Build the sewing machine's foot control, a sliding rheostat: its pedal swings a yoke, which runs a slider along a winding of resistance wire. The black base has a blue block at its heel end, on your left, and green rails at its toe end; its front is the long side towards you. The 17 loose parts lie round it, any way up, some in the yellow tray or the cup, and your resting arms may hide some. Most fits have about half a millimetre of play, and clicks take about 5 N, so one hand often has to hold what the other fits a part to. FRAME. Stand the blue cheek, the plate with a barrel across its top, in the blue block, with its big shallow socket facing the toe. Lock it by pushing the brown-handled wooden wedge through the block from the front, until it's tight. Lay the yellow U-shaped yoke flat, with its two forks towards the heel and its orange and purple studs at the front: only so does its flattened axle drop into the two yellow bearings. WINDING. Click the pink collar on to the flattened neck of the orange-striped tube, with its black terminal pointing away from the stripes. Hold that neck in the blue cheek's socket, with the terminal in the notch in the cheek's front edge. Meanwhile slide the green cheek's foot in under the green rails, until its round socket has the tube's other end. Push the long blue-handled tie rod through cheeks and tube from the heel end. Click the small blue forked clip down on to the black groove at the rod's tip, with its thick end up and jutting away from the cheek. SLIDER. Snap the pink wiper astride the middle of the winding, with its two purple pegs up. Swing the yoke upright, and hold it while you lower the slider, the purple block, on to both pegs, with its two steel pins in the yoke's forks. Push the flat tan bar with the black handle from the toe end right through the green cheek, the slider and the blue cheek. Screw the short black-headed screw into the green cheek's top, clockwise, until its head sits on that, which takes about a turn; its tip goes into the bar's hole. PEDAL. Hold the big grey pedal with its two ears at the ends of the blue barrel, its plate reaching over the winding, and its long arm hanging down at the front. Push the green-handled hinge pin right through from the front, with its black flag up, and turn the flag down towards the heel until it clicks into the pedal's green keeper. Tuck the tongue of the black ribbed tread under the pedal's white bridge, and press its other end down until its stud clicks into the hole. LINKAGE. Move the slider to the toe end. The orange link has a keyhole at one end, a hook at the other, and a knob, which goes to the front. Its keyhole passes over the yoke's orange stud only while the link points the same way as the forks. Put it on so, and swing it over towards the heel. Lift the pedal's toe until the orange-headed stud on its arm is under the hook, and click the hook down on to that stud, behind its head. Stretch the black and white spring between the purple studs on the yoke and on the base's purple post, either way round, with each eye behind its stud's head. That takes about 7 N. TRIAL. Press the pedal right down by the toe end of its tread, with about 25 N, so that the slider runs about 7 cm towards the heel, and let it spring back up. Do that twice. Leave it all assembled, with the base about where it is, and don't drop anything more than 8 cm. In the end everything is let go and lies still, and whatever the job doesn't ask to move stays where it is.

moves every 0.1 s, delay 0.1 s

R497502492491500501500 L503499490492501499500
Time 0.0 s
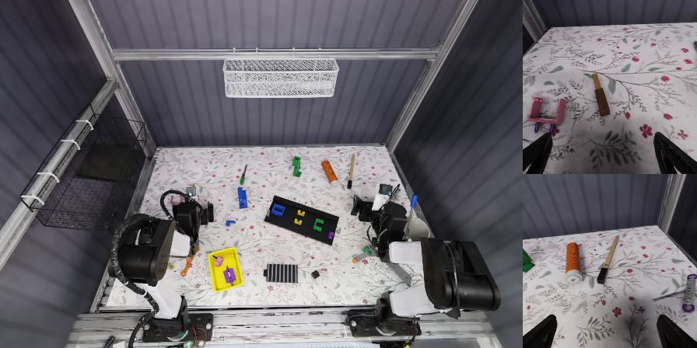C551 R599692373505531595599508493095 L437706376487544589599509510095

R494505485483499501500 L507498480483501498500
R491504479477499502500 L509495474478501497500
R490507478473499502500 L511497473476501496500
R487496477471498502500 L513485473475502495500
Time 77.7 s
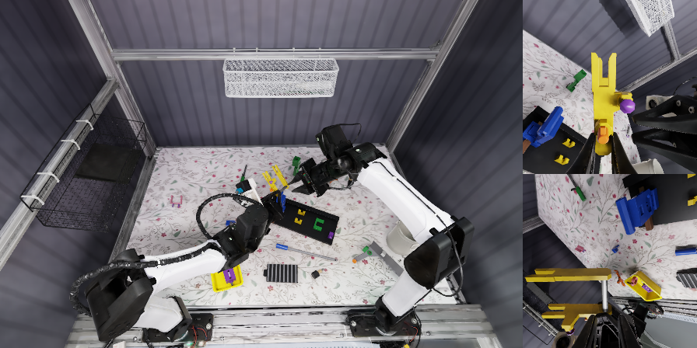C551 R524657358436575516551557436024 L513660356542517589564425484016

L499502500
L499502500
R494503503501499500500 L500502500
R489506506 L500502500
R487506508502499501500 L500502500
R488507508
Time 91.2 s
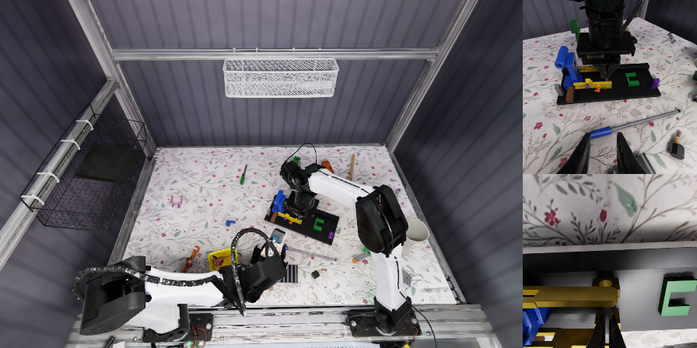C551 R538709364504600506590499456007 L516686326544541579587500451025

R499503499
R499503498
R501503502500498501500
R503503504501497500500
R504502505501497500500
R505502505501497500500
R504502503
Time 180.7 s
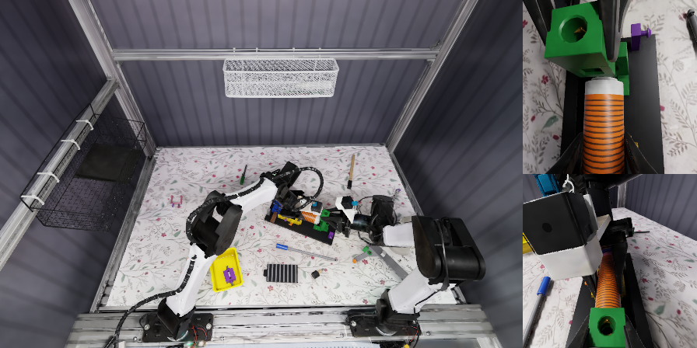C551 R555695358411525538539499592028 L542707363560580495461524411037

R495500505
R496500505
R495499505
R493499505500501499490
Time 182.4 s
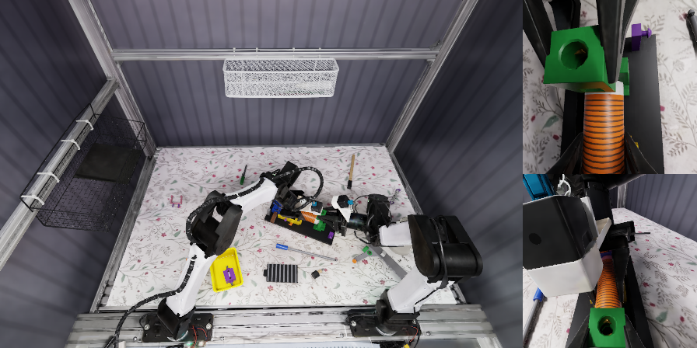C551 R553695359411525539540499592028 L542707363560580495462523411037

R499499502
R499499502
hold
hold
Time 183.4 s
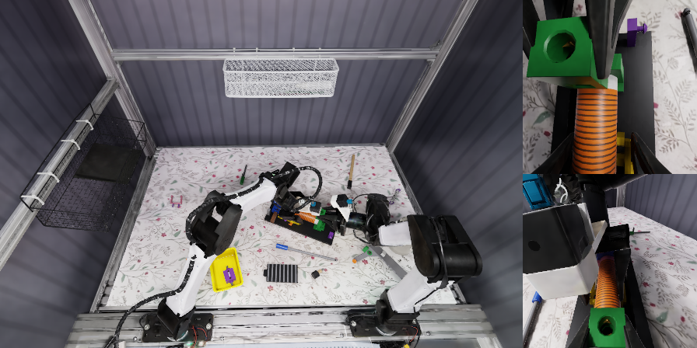C551 R552696359412526539540500592028 L540708362558581493463519409052

R496499500 L508496504505503497500
R496499500 L508496504505503497500
R496499500 L508496504505503497500
R496499500 L507496504504503498500
R497499500 L506496504504502498500
R497499500 L506496505504502498500
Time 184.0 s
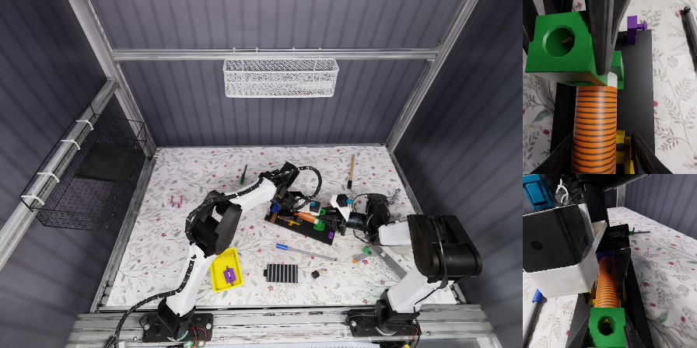C551 R552696359411526539540500592028 L540708362558581493463519409053

R497499500 L505496505503501498500
R497499500 L505496505503501498500
R497499500 L505497504502500498500
R497499500 L504498503
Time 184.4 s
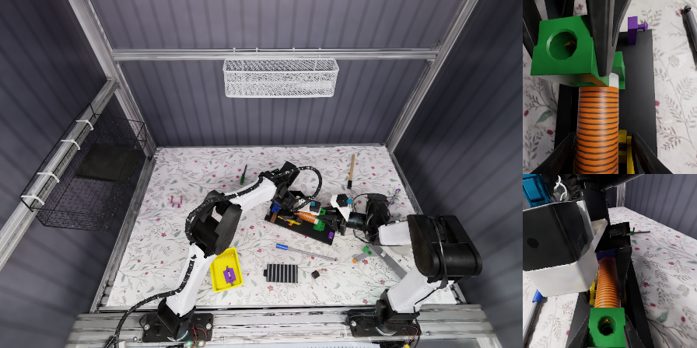C551 R552696359411526539540501592028 L540707363559581494462521410053

R497499500 L503500502
R497499500 L502500501
R497499500
R497499500 L501502499
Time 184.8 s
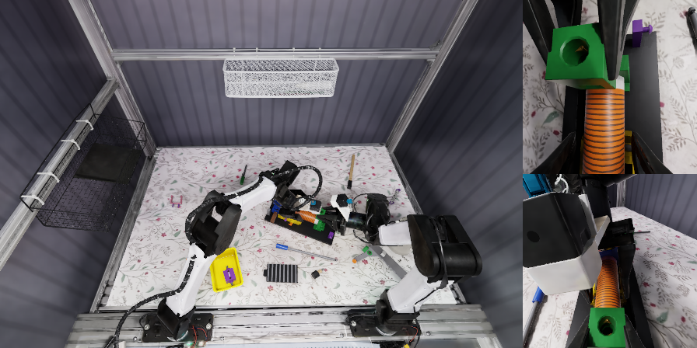C551 R552696359411526539540501592028 L541706363560580495462523410053

R497499500 L500502499
R497499500 L500502499
R497499500 L500502499
R497499500 L500502499
R497499500 L500502499
R497499500 L500502499
R497499500 L500502499
R497499500 L495492496498500501500
R497499500 L489482494498501502500
R497499500 L485472493498500502500
R497499500 L483462494
R497499500 L476460485498497502500
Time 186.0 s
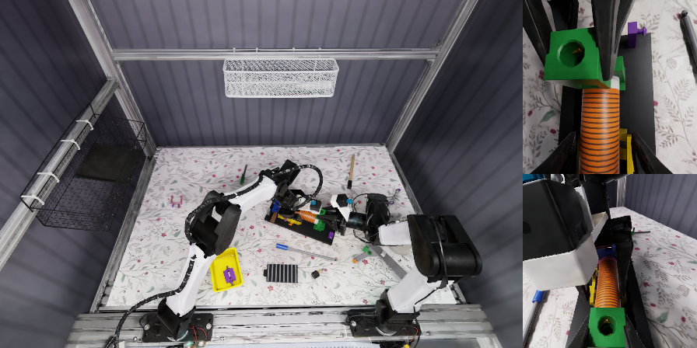C551 R552696359411526539540501592028 L540705362558581493462519410053

R497499500 L469459479498495502500
R497499500 L471470481498495503500
R497499500 L467487476495494505500
R497499500 L465501473494492507500
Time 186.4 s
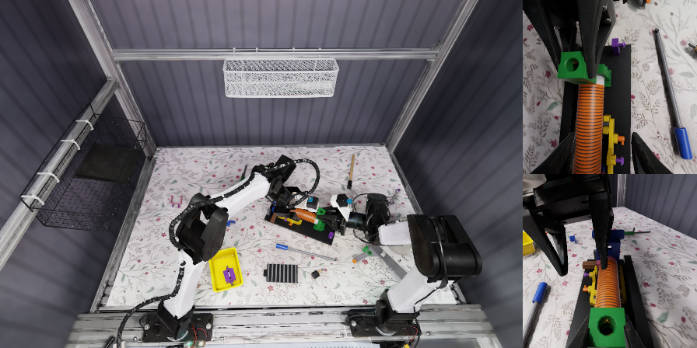C551 R552696359411526539540501592028 L535694357558581494464519409053

R497499500 L464508472493492508500
R497499500 L467508475495492507500
R497499500 L471508479497492505500
R497499500 L471512480497493504500
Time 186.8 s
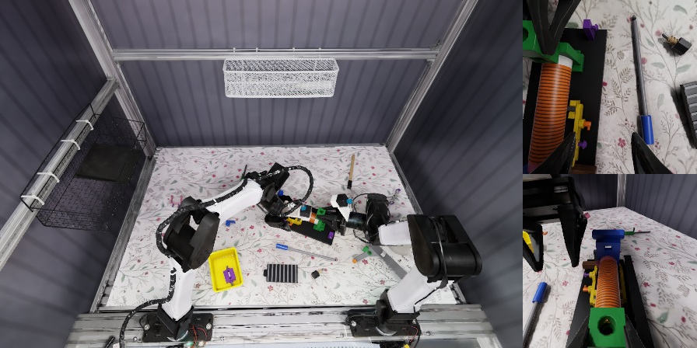C551 R552696359411526538540501592028 L526698348552585490468509406053

R497499500 L475513483497494504490
R497499500 L480510488499495503490
R497499500 L483507490499496502494
R497499500 L484504491500497502500
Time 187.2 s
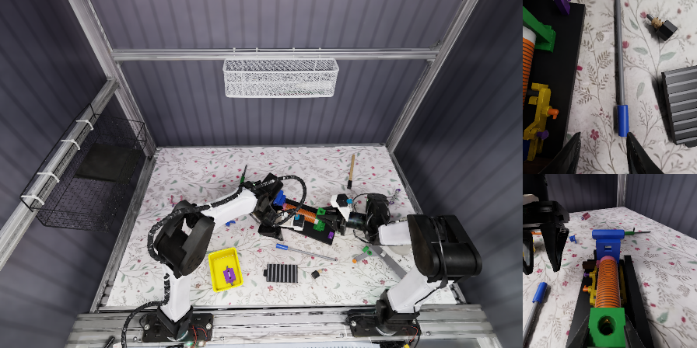C551 R552696359411526538540501592028 L519703341548587488472502404043

R497499500 L486502493
R497499500 L487501494500498501500
R497499500 L487501494
R497499500 L487502494500498502500
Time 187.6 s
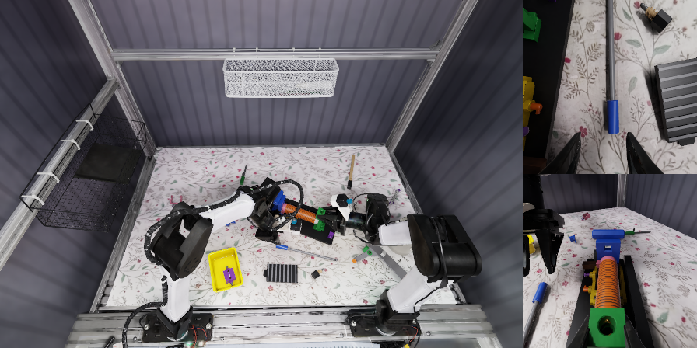C551 R552696359411526538540501592028 L517706339547587487473500404043

R497499500 L487502493500497502500
R497499500 L488501494
R497499500 L490499495
R497499500 L491497497
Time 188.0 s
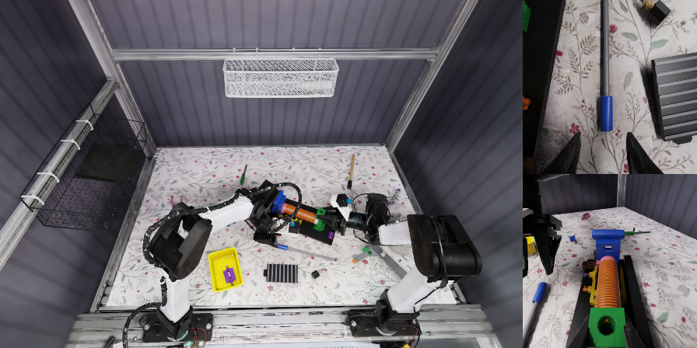C551 R552696359411526538540501592028 L515707337546588487474499403043

R497499500 L493496498
R497499500 L493497498
R497499500 L492497498
R497499500 L492497498
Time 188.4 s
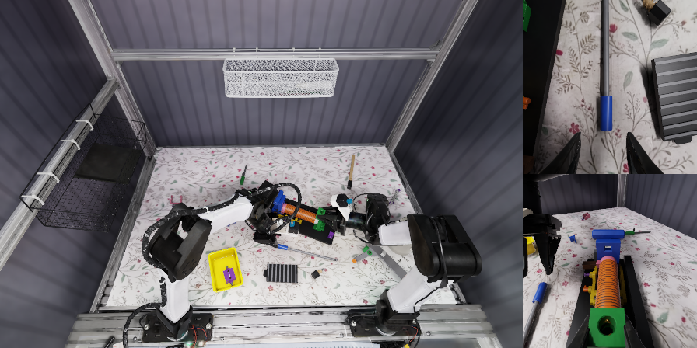C551 R552696359411526538540501592028 L515707337546588487474499403043

R497499500 L493497498
R497499500 L496498500
R497499500 L497500499
R497499500 L498502499
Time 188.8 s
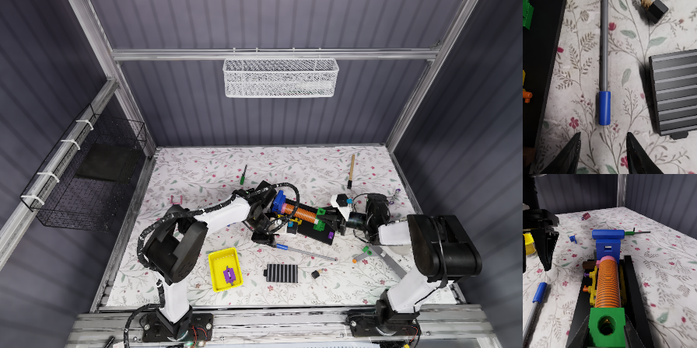C551 R552696359411526538540501592028 L514706337546588489475501403043

R497499500 L498502499
R497499500
R497499500
R497499500
R497499500 L506508500
R497499500 L511514501500500499500
R497499500 L515518502501500498500
